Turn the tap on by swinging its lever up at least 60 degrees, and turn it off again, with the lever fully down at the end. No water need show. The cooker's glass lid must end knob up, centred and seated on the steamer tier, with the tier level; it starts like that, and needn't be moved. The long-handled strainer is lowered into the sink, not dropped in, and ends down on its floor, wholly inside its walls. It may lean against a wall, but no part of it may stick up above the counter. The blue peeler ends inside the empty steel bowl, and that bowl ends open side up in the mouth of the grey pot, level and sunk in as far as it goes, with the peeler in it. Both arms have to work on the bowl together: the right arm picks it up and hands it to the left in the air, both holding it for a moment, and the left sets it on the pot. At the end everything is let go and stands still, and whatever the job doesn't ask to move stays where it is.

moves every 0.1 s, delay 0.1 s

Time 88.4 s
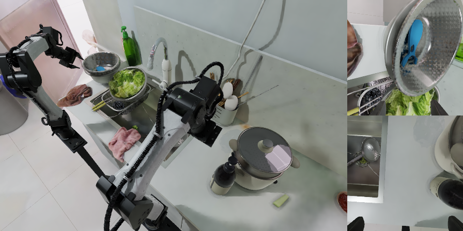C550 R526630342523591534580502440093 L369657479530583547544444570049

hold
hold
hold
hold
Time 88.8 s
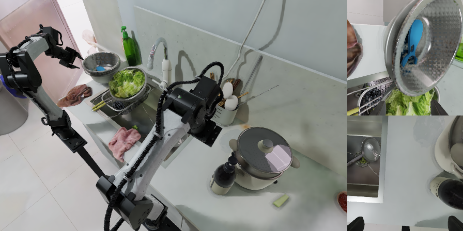C550 R526630342523591534580502440093 L369657479530583547544444570049

done
